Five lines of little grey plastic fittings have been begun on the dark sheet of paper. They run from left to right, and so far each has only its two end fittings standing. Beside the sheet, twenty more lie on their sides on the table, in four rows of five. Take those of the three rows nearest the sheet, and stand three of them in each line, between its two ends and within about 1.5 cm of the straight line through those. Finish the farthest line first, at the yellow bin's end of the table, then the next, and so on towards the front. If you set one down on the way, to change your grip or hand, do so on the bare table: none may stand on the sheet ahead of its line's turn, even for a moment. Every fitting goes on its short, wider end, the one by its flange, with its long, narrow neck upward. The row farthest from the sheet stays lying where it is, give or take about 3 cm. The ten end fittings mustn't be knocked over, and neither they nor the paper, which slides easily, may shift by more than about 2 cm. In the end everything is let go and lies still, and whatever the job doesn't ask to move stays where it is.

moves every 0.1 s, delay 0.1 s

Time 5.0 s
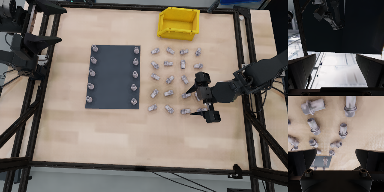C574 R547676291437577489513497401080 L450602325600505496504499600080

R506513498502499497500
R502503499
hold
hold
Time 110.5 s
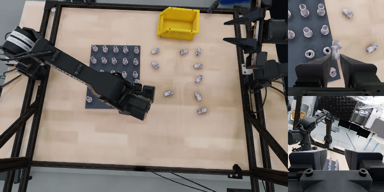C574 R554603323401508506503466594035 L494673307528584546596478481015

L487492502486487490490
L489497502487487490490
L490501501487487491490
L491503502487487491490
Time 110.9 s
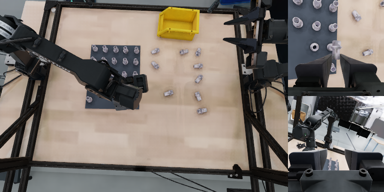C574 R554603323401508506503466594035 L489670308532588536593464504015

L492502501487487490490
L492502502487487490490
L491502501487487490490
L491503501487487490490
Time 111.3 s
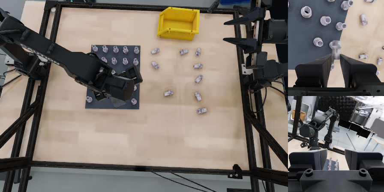C574 R554603323401508506503466594035 L486671309538589526585455528015

L491503502487487491490
L491503502487487491490
L491503501487487490490
L491503501487487490490
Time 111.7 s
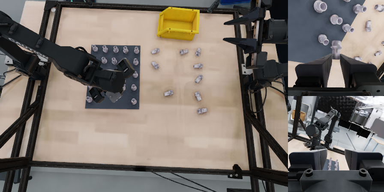C574 R554603323401508506503466594035 L482672310545587518572452551015

L491502501487487490490
L491502502487487491490
L491503502487487491490
L492503501487487490490
